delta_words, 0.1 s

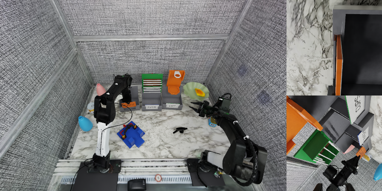R 320 653 481, -65 37 67, -33 65 -68, 24. L -130 745 580, 7 100 1, -11 0 99, 4. Camera 856, -1 75 66, 100 2 0

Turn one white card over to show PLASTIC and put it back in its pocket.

R right 0 open 1 L right 3 down 18 away 5 tipleft 4 close 4
